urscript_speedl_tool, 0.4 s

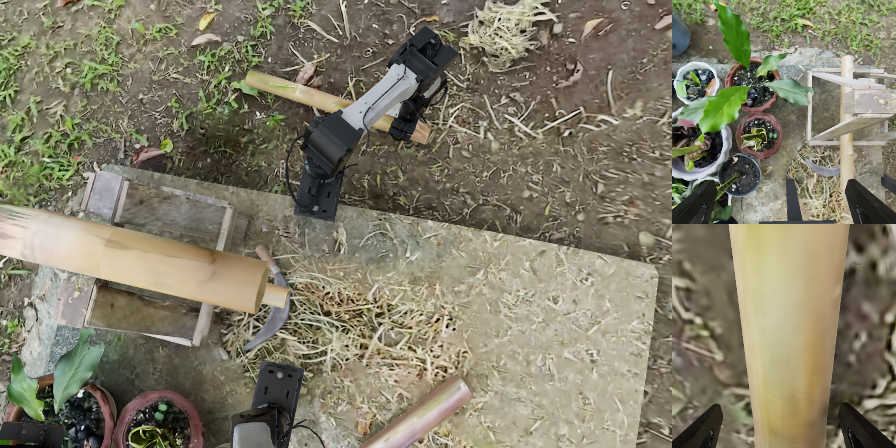R 196 1416 514, -10 99 -5, 35 8 93, 83. L -401 667 -210, -46 88 10, 21 0 98, 95. Camera 1472, 0 99 15, 100 0 0

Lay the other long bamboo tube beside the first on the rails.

speedl(in_tool([-0.003, 0.007, 0.029, -0.02, -0.01, -0.03]), a=5) # right
rq_move(30) # right
speedl(in_tool([0.000, 0.000, 0.000, 0.00, 0.00, 0.00]), a=5) # left
rq_move(0) # left
